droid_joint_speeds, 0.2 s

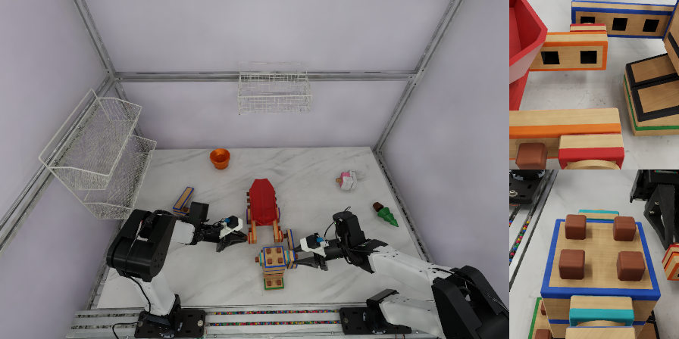R joints 23 69 21 1 -60 -47, 162 -74 112, -4 93 -37, 100 6 6, 31. L joints -12 100 33 9 63 55, 254 93 53, 3 -92 -39, -100 -3 1, 12. Camera -127 62 878, 65 -1 -76, -2 -100 0

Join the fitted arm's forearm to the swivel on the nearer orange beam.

[0.00, 0.01, 0.01, 0.00, 0.00, 0.00, 1.00, 0.00, 0.00, -0.01, 0.00, 0.00, -0.01, 1.00]
